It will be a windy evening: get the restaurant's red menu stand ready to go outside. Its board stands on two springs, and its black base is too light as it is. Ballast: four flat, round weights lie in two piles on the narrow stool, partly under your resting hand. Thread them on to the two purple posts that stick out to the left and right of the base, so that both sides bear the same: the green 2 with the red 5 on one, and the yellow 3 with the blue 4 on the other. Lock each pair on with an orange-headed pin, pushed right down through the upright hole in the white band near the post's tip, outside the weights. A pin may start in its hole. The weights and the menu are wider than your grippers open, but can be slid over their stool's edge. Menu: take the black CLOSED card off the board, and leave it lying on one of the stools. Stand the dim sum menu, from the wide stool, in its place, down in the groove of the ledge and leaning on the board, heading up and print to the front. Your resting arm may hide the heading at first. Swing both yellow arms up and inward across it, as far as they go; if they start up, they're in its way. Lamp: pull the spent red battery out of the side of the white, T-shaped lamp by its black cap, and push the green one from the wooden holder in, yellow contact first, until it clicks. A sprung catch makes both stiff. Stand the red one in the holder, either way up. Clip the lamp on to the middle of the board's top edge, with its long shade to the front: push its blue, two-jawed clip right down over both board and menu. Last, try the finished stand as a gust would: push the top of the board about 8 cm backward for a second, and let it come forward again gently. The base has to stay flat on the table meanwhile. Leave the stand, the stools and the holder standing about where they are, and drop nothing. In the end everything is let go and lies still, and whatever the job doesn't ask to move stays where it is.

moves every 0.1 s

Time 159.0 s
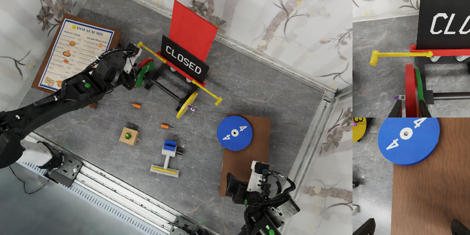C580 R553721240490581557597520489088 L464720337548569555577497437021

L468530477489498514500
L465521470488499514500
L464511467490499512500
L464507467491499511500
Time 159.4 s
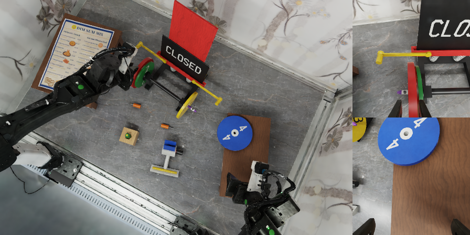C580 R553721240490581557597520489088 L462713335549567556578496437021

L472519469489502511500
L480534470487505512500
L481547476483510511500
L480551480481514508500
